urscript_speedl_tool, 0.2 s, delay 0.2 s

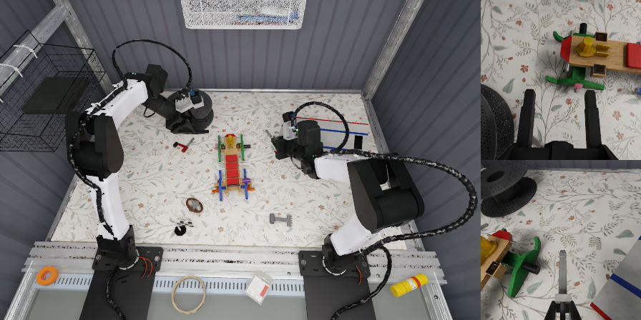R 112 716 570, -48 50 72, 87 22 43, 10. L -176 679 614, 61 79 9, 18 -2 -98, 64. Camera 818, -1 83 56, 100 1 0

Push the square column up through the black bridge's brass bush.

speedl(in_tool([0.016, -0.105, 0.026, 0.48, 0.20, -0.44]), a=5) # right
rq_move(255) # right
speedl(in_tool([0.059, 0.056, 0.021, -0.25, 0.21, 0.37]), a=5) # left
rq_move(191) # left
